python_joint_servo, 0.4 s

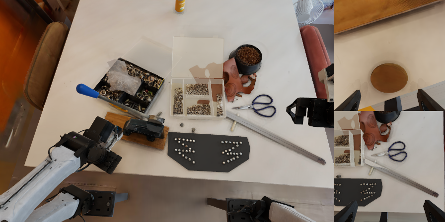R joints -13 77 96 -83 -7 -11, 281 -355 293, 46 2 -89, 0 -100 -2, 95. L joints -21 68 35 -56 1 6, 155 248 35, 2 -2 -100, -45 -89 1, 81. Camera 58 25 779, 38 1 -93, 5 -100 1
right.servo_j([-0.225, 1.350, 1.681, -1.440, -0.115, -0.195])
right.gripper.move(0.095)
left.servo_j([-0.370, 1.192, 0.618, -0.977, 0.011, 0.098])
left.gripper.move(0.081)

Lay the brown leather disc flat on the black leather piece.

left.servo_j([-0.375, 1.247, 0.579, -0.892, 0.005, -0.025])
left.gripper.move(0.080)
